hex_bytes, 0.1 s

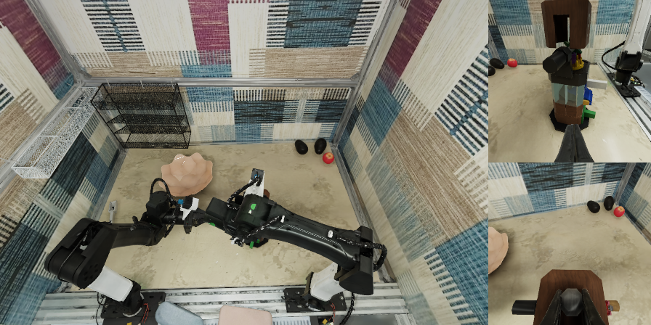R 33 602 371, 21 50 84, 97 1 -26, 20. L -123 738 366, 100 7 1, 1 1 -100, 0. Camera 893, -1 77 64, 100 1 0

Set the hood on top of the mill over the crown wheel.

7E67FC7FB8127FF806EA3800800800800800800FFF
